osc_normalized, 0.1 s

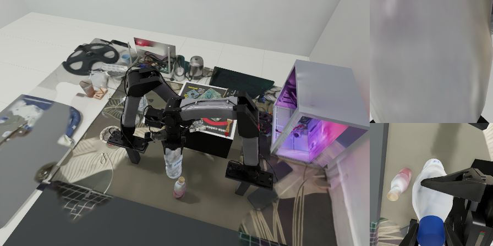R -24 50 338, 6 6 -100, 94 34 8, 31. L -24 52 279, -90 -29 -33, 31 -95 -1, 72. Camera -456 -140 1083, 60 19 -78, 30 -95 0

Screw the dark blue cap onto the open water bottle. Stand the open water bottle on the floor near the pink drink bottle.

[-0.001, -0.001, -0.002, 0.005, -0.007, 0.000, 0.47, 0.000, 0.000, 0.000, 0.000, 0.000, 0.000, -0.46]
